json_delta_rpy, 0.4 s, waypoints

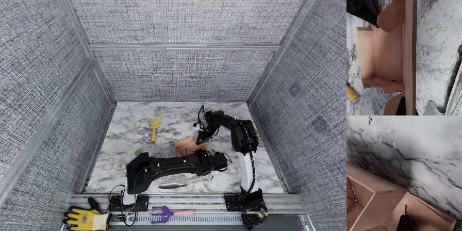R 348 -95 13, -32 55 -77, 38 -67 -64, 0. L 180 -56 121, 50 -1 -86, -80 -39 -46, 2. Camera -124 72 881, 64 0 -77, 0 -100 0

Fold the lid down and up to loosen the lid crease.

{"right": {"position": {"x": 2.1, "y": -6.8, "z": -6.8}, "rotation": {"roll": -1.5, "pitch": -0.4, "yaw": -0.5}}, "left": {"position": {"x": 14.4, "y": 0.3, "z": 1.2}, "rotation": {"roll": 0.2, "pitch": -4.7, "yaw": 1.8}, "grip": 0.00}}
